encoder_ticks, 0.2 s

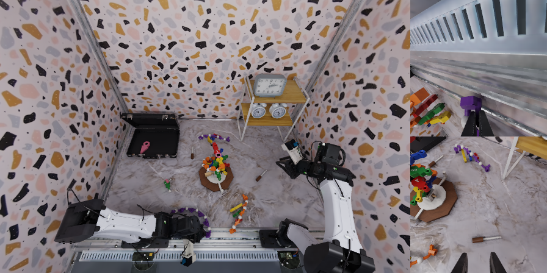R joints -21 59 59 -57 -40 -44, 258 -285 238, 62 45 -64, 59 -81 0, 21. L joints -86 60 14 -7 0 107, 17 52 26, 5 -63 -78, 24 76 -60, 6. Camera -129 62 879, 64 -2 -77, 0 -100 2
1812,2719,2722,1395,1592,1553,21,1073,2725,2213,1974,2050,3263,6

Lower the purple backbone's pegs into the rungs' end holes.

1812,2719,2722,1395,1592,1553,21,1071,2678,2258,1856,2046,3265,0
